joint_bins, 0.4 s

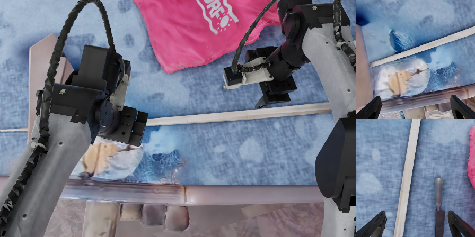R joints 2 129 117 -76 -20 -101, 448 -157 109, 4 34 -94, 97 21 12, 83. L joints -14 94 77 -55 0 4, 356 140 148, 31 -8 -95, -29 -96 -2, 92. Camera 56 31 815, 42 -2 -91, -5 -100 0

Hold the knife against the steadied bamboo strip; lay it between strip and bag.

128 123 115 136 128 129 254 128 128 128 128 128 128 254
